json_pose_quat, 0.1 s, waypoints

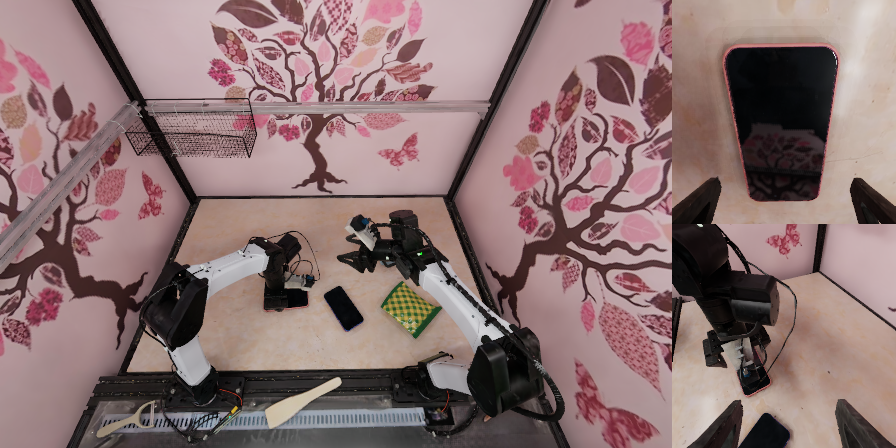R 301 -84 248, 34 85 -41, 92 -39 -4, 65. L 263 128 49, -1 3 -100, -100 -7 1, 92. Camera -130 -45 877, 64 -2 -77, -2 -100 0
{"right": {"position": [0.301, -0.084, 0.248], "rotation": [0.315, -0.704, -0.456, -0.444], "gripper": 0.065}, "left": {"position": [0.263, 0.128, 0.049], "rotation": [0.007, -0.732, 0.681, 0.012], "gripper": 0.092}}

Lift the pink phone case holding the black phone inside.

{"right": {"position": [0.298, -0.078, 0.267], "rotation": [0.322, -0.677, -0.466, -0.470]}, "left": {"position": [0.260, 0.126, 0.047], "rotation": [-0.002, -0.736, 0.677, 0.010]}}
